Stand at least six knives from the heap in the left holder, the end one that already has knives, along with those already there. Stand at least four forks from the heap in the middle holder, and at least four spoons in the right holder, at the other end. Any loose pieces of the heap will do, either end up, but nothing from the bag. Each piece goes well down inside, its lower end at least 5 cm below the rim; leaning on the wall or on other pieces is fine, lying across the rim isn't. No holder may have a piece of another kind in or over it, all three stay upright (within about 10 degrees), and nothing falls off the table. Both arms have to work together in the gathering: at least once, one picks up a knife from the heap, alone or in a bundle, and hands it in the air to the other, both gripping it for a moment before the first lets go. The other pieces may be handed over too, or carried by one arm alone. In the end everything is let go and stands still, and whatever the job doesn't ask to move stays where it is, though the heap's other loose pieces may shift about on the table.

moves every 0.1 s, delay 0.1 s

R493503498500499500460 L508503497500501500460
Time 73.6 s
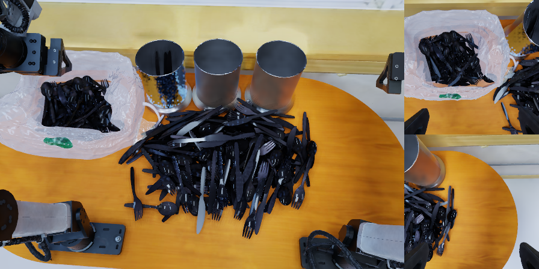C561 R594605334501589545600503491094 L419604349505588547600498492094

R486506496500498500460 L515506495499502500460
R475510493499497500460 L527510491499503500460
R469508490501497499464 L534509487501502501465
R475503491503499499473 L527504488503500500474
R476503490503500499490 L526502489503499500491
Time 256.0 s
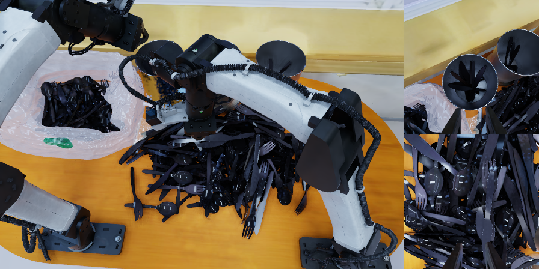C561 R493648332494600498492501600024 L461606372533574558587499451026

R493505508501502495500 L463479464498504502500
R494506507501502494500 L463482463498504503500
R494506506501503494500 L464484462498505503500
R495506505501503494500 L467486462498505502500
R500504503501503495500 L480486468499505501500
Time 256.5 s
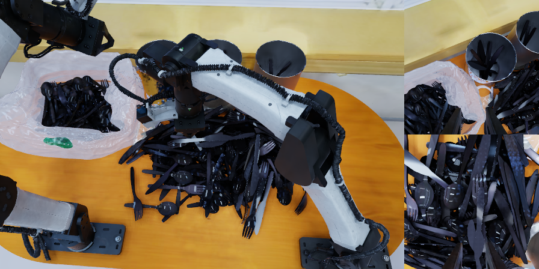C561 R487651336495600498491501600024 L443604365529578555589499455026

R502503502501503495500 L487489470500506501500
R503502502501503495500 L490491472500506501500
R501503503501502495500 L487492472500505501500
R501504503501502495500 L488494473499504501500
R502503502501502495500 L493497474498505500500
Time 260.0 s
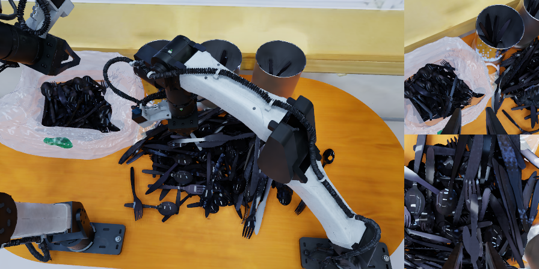C561 R486653337500600499493501600024 L431604354529580552588499452026

hold
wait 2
R499505501
R499510501
R497516502
R495515504502500503500
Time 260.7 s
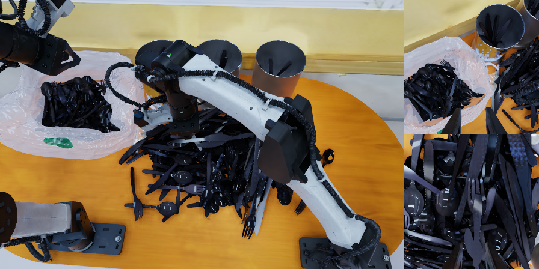C561 R488659336504600496494504600024 L431605354529580552588499452026

R492511505504500505500
R491505506505500506500
R490495507505500507500
R489488508506500507500
R491487507505500507500
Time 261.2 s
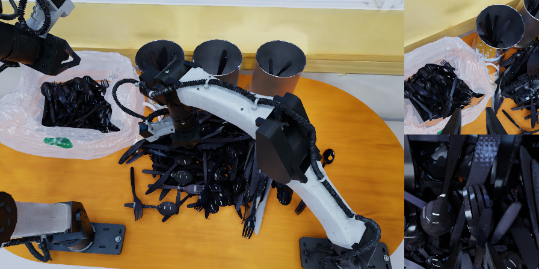C561 R487668336505600495494505600024 L431604354529580552588499452026

R493488505505500506500
R495490504504500505500
R494488504504500506500
R494488504504500505500
R494489504504500505500
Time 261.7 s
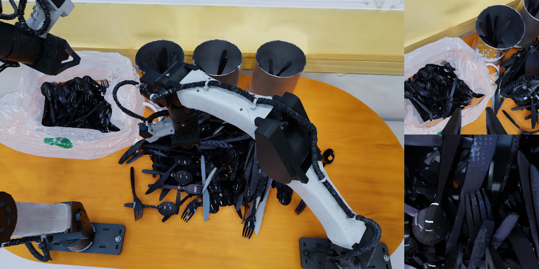C561 R487670337504600496494504600024 L431604354529580552588499452026

R494490504504500505500
R494490504503500505500
R495490503503500504500
R495490503503500504500
R495490503503500504500
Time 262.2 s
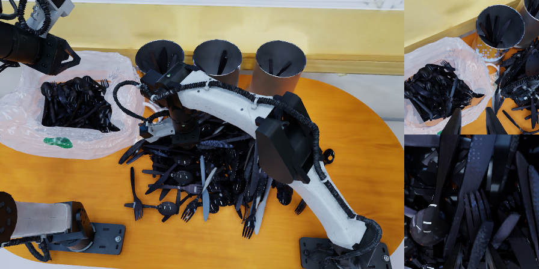C561 R487671337504600497493503600024 L431604354529580552588499452026

R495489503503500504500
R495489503503500504500
R495489503503500504500
R495489503502500503475
R497490502502500503475
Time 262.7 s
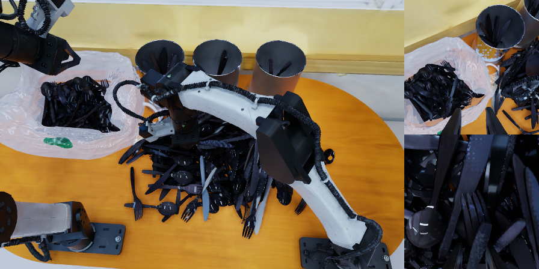C561 R487670337502600499493502600011 L431604354529580552588499452026

R498491501501500502489
R498495500500500501490
R499497499500500500490
R499498499500500500490
R499498499
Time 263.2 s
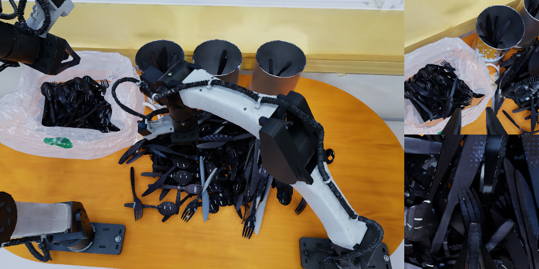C561 R486669338501600500493500600010 L431604354529580552588499452026

R499498499
R499498499
hold
hold
R502501498
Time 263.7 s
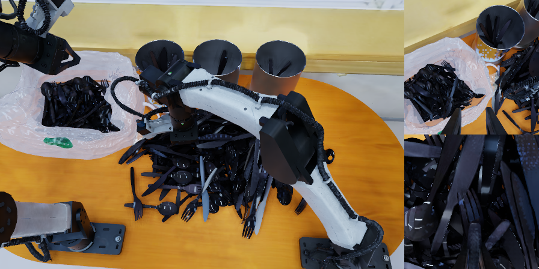C561 R485668338500600500493500600010 L431604354529580552588499452026

R502501499
R502501499
hold
hold
hold
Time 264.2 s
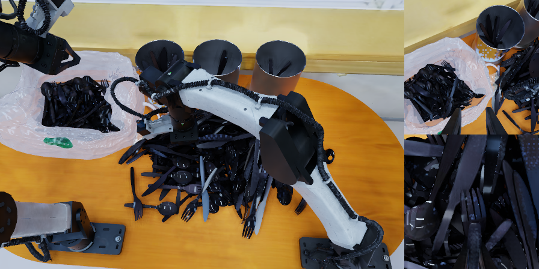C561 R486668338501600500493500600010 L431604354529580552588499452026

R501495500
R501489501
R500478502501502503490
R499472503502504506490
R500468503503507510490
R498462504504510515490
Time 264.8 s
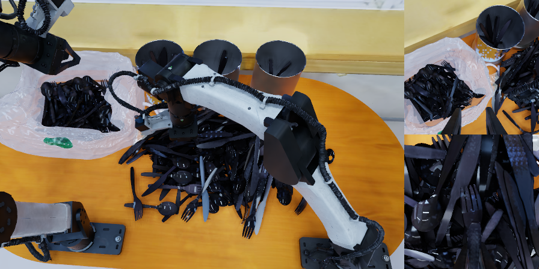C561 R485661338497600503496497600010 L431604354529580552588499452026

R496460506505512519490
R493462511506514522490
R491464517507515524490
R488465520508515525490
R486463521509515526490
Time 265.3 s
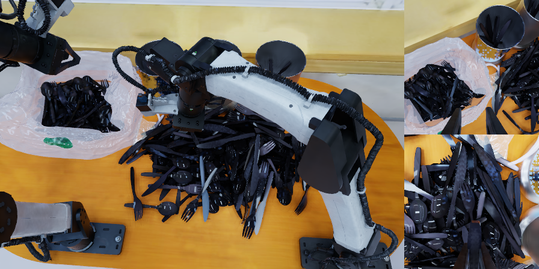C561 R486644338478597512512491599010 L431604354529580552588499452026

R484461522509515527490
R484459523509515527490
R484458525510516528490
R484458526510516528490
R484456527510516528490
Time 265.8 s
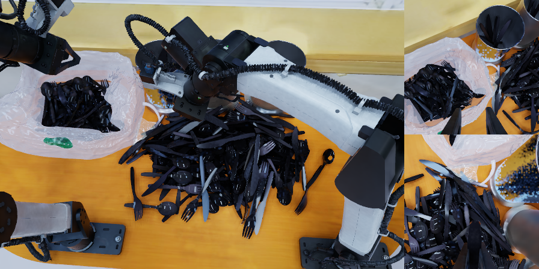C561 R484630342458586527533487594010 L431604354529580552588499452026

R483454529511515528490
R484453530511516528490
R485452531512516528490
R486451533513517528490
R487450535513517528490
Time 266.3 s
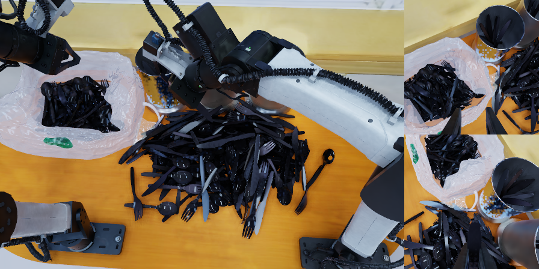C561 R480616347442570542551491586010 L431604354529580552588499452026

R489448536514518528490
R489446538514518529490
R490445538515519529490
R489442544513516525490
R488441549512513520490
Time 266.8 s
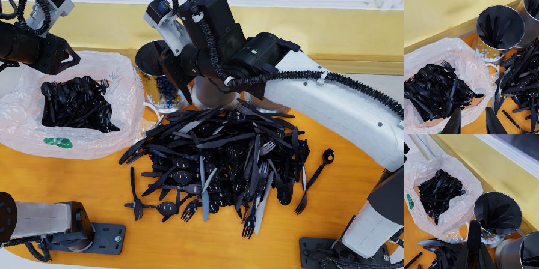C561 R477602356436550559567498574010 L431604354529580552588499452026

R484450556510509515490
R483472561507507510490
R486500553503505503491
R486521544500503500490
R488526536
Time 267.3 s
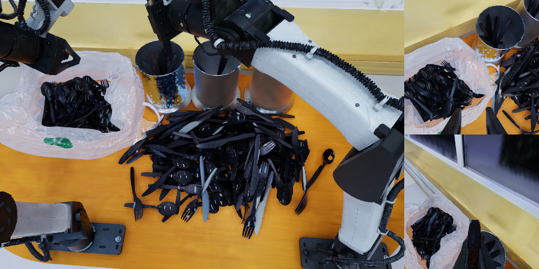C561 R472587372436536568573501569010 L431604354529580552588499452026

R488521532
R489516530
R490511528503500502491
R492509522503500502490
R492508521503500502491
